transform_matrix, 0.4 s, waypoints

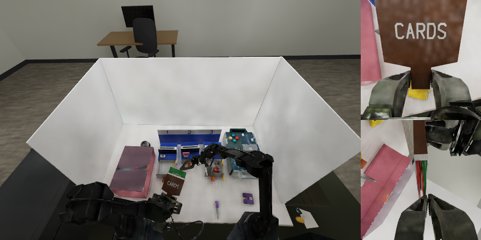R 268 64 213, -48 84 -25, -50 -3 87, 0. L 143 133 133, 55 2 -84, -27 -94 -19, 30. Camera -123 36 1010, 69 4 -72, 3 -100 -3
right matrix: -0.723 -0.500 -0.476 0.268 -0.538 -0.026 0.843 0.064 -0.434 0.865 -0.250 0.213; gripper: 0.000
left matrix: 0.792 -0.269 0.548 0.143 -0.332 -0.943 0.016 0.133 0.512 -0.194 -0.837 0.133; gripper: 0.030

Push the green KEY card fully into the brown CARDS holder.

right matrix: -0.970 -0.214 -0.111 0.295 -0.167 0.266 0.949 0.018 -0.174 0.940 -0.294 0.218
left matrix: 0.857 0.067 0.511 0.154 0.101 -0.994 -0.039 0.182 0.505 0.085 -0.859 0.169; gripper: 0.016
